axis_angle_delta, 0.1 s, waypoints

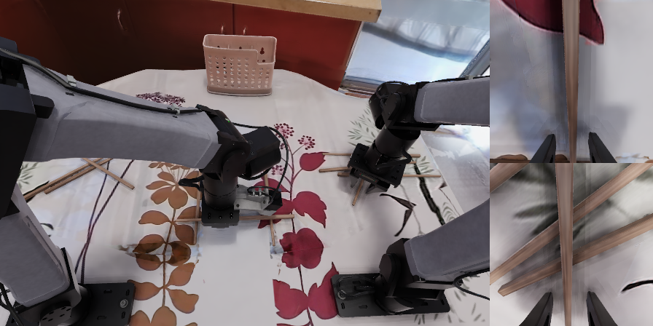R 226 -296 15, 0 0 -100, -54 -84 0, 33. L 155 26 20, 0 4 -100, -100 -1 0, 32. Camera -80 -2 545, 58 -4 -82, -4 -100 2

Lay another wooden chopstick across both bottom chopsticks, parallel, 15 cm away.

right position: 0.1 0.0 0.0; rotation: 0.38 -0.31 0.87 1.0; gripper: 0.0
left position: 0.3 1.0 3.0; rotation: 0.83 0.49 0.27 0.6; gripper: 3.3
